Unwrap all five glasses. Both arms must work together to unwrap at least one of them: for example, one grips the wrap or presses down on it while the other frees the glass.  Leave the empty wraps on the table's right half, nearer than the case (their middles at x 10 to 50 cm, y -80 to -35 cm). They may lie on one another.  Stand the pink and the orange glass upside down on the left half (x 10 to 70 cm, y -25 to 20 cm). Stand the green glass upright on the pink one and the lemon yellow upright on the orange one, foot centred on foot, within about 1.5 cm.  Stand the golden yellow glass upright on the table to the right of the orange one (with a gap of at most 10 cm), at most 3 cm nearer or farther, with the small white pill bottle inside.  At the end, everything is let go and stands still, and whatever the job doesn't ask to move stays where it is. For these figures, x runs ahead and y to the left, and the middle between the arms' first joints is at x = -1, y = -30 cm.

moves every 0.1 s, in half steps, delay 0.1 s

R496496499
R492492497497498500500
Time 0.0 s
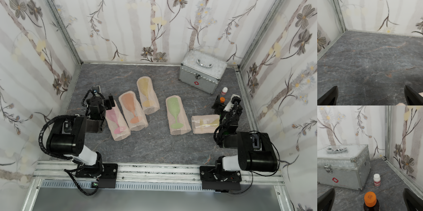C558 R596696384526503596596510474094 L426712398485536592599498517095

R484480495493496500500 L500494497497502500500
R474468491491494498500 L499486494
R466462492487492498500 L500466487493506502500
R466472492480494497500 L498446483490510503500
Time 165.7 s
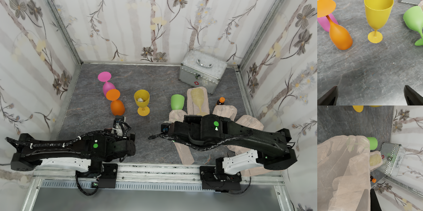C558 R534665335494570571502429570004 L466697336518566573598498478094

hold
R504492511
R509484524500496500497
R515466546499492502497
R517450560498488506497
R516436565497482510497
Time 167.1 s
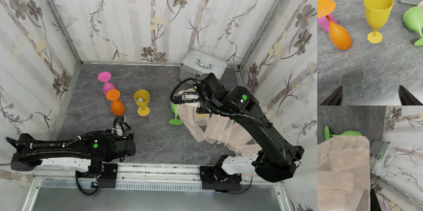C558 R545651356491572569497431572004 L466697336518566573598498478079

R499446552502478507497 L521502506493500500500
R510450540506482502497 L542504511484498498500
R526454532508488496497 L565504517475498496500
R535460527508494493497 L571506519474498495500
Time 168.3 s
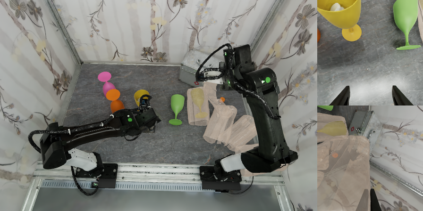C558 R568634373510565575490426566004 L492700349518585550598487486061

R555460517517510488497 L565522530471514488500
R570458518518516486497 L575524547467512487500
R556458515518512489497 L565524537471512488500
R559466502512512491497 L563526533471514485500
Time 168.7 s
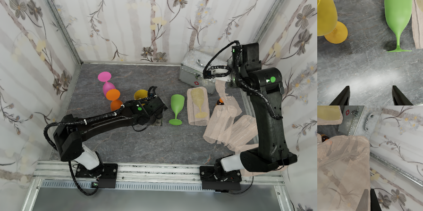C558 R578632374522562576489424565004 L501703355523590538597481485061

R567474491506512492497 L565528534469514484500
R580480480502516494497 L572532544466512485500
R557482481501508496497 L556528532472510487500
R549488475498506496497 L547528523474512488500
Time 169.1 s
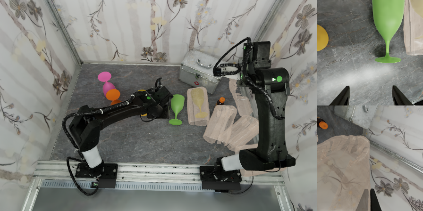C558 R591631374535560572492426566004 L512707364530592524595473485061

R545492474497504498497 L541526519476512489500
R549496472496504499497 L542524524476510489500
R542494474496502499497 L533528520477508490500
R528492479497500500497 L522528511478508493500
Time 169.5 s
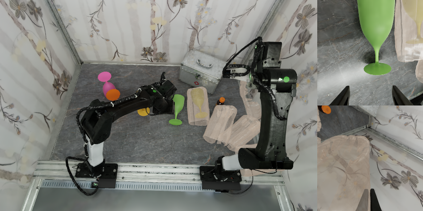C558 R601632370542563565496429571004 L520709369536592515593466484061

R520490483499498502497 L518524506479506494500
R510492490 L510518503485506496500
R509494494 L509518502487504498500
R507494498502496501497 L506520502487504498500
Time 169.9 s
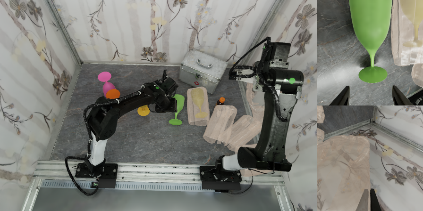C558 R605632367545564562497432573004 L523711371539592510592463485061

R508496496 L510522507485504496500
R508496496502498501497 L508524509484504498500
R511496496 L507522508484504498500
R511496496502498501497 L506520505487504498500
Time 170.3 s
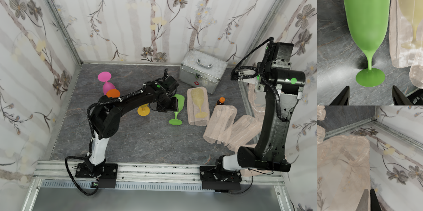C558 R607632367546565561498433574004 L525712373541591506591461485061

R504496498 L501518498488504499500
R497496500503496502497 L498518496490502500500
R496496502503494502497 L497516498490502500500
R496494502505494504497 L497516498492502501500
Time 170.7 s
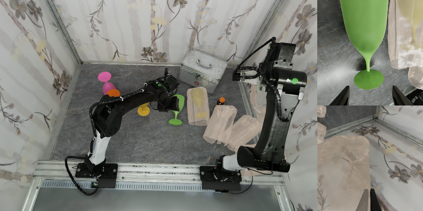C558 R609632366547566559498433575004 L526712374541591504590460485061

R496494502505494504497 L496516499492502501500
R496494502505496504497 L494516498492502501500
R496494502503496502497 L494516498492502501500
R496492502 L497510498
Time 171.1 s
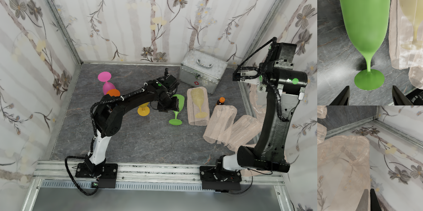C558 R609633366545566560498434575004 L526714374541591502590460486061

R499492502
R500492500
R500494500 L503496500
R500494500
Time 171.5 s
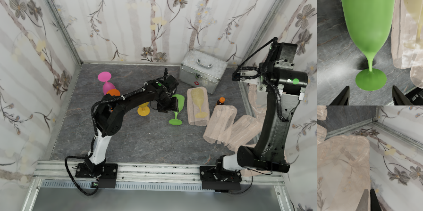C558 R608632366544566561498433574004 L525715373541591500590459486061

R500494500
R500496500
hold
hold
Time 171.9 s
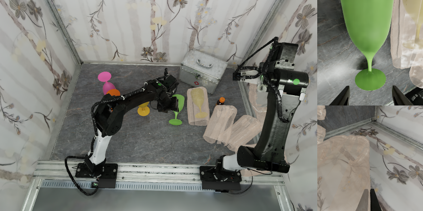C558 R608632366544566561498433574004 L526714373541591500590459486061

hold
R498518499
R497536498499500502497
R495562494498500503497 L499502502
R494574495498500503497
R491578498499500504497 L500504503501498498500
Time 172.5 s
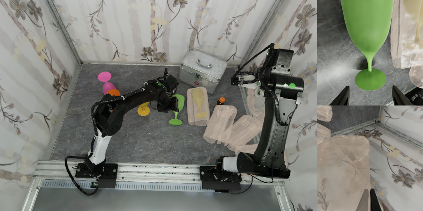C558 R608639364544568559498435576004 L526714373541591500590459486061

R492578501501502506497 L502508504
R490578503502502507497 L504510505
R489580504501500506497 L504516508503496500500
R492556507 L504516505
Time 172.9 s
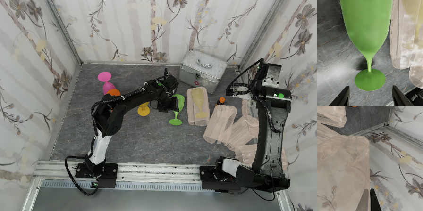C558 R607653361543571556500438579004 L526714374542591500590459486061

R491556506504500505497 L508528506
R488564503504500505497 L510538503
R485584496500500507497 L513550502
R487558500 L509542502
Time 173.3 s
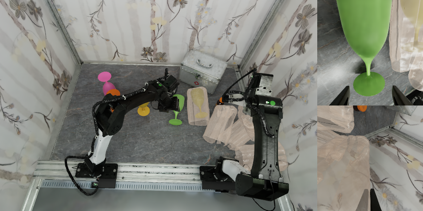C558 R606664360542572555501439579004 L527716375542591501590458486061

R484554495 L514542501
R477560490 L520544500
R476562485 L518542499
R475560476 L520548497
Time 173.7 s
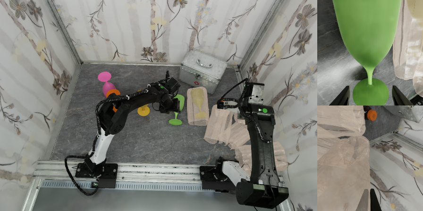C558 R603674358539573556501439579004 L529722375542591501590458486061

R473560472 L518548499
R480550477 L516536499
R482556474497508500540 L512532497
R484564475497510500540 L511528498
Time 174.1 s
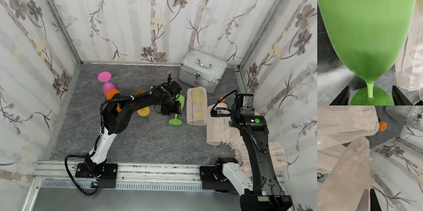C558 R598682354538573558500438578011 L531727375542591501590459486061

R481586476496508499540 L508524499
R488590479498508499540 L505522496
R497560490501510498540 L501518496
R500548497503508500520 L501514496
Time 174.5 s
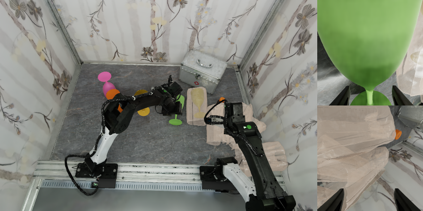C558 R594695350538574555500441580077 L532729376542591501590458486061

R499542502506508499500 L502512494
R493540492503506500500 L501510496
R489530484 L502506497
R482512471 L500504500500500500460
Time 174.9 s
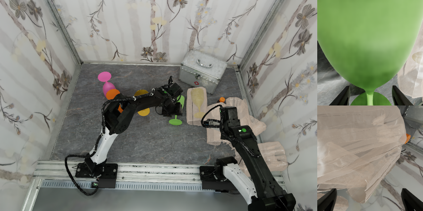C558 R593701350538574555501440580089 L532730375542591501590459487061

R475510453500506497500 L497504500500500500460
R476510439495508496500 L497502500499500502460
R485508431494512495500 L497502500499500502479
R500476440495518494500 L499494502500500500487
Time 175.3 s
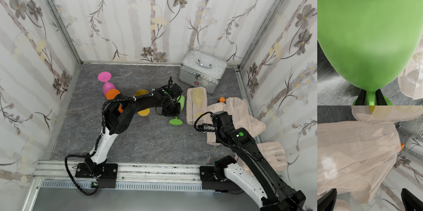C558 R585701345533572560498437577089 L533730375542591502590459487015

R511446453496518495500 L498486503500500500487
R521450469498518493500 L498486503500500500487
R524440475496516492500 L496458512
R523430477492510487500 L496428519
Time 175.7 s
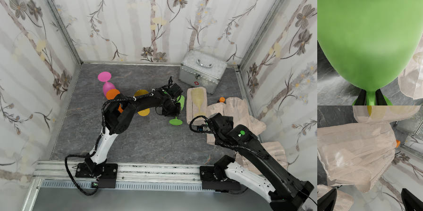C558 R583693341534573560503436577089 L532730375542591501590459487015

R516426482494506488500 L497418520
R518442483494506488500 L496422519
R522476481492504487500 L487452510
R520494483492504487500 L484472505
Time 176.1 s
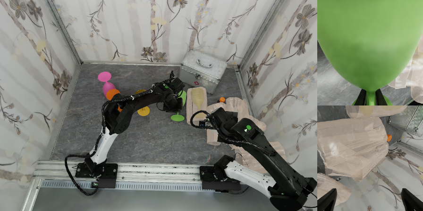C558 R583682340535573559504436576089 L534721377542591502590459487015

R518500486493504490500 L489478504
R514500491494502491500 L495476506
R513500492494502491500 L497476510
R510498493496502492500 L499474512
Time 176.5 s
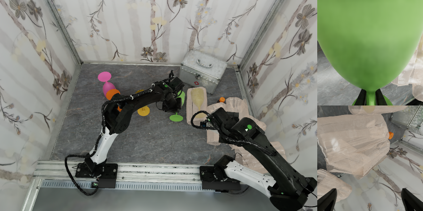C558 R584682339537573558504437578089 L532721377540592501591461488015

R509498494496502492500 L500476510
R508498496499502494500 L500482507
R504500498 L502486501
L503488500
